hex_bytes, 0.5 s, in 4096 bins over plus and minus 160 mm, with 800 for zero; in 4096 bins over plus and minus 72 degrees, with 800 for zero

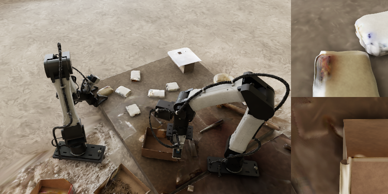R 137 867 624, 1 100 0, -99 0 17, 2. L -235 907 979, 72 39 57, 62 0 -79, 94. Camera 919, 0 69 72, 100 0 0

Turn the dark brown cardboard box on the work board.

7FD8047FF8018027F3FAF800800800800800800000
